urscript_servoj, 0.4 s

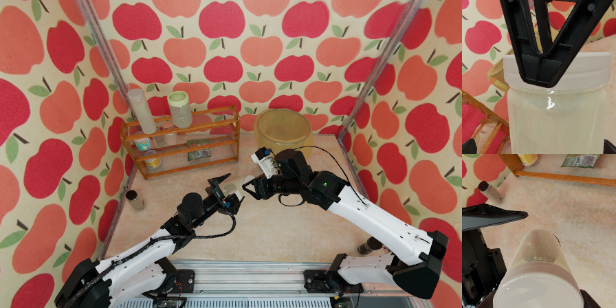R joints 47 76 77 -41 -11 20, 238 0 295, 39 68 -62, 63 -69 -36, 63. L joints -42 55 25 27 6 42, 251 60 252, 68 -73 -5, -57 -48 -66, 95. Camera -134 72 883, 65 0 -76, 0 -100 0
servoj([0.8248, 1.3210, 1.3381, -0.7147, -0.1910, 0.3520]) # right
rq_move(89) # right
servoj([-0.7255, 0.9648, 0.4389, 0.4653, 0.1001, 0.7262]) # left
rq_move(3) # left

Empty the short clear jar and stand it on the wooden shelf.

servoj([0.8270, 1.3022, 1.3339, -0.6778, -0.1950, 0.3480]) # right
rq_move(128) # right
servoj([-0.7368, 1.0259, 0.4771, 0.5173, 0.0795, 0.7369]) # left
rq_move(0) # left
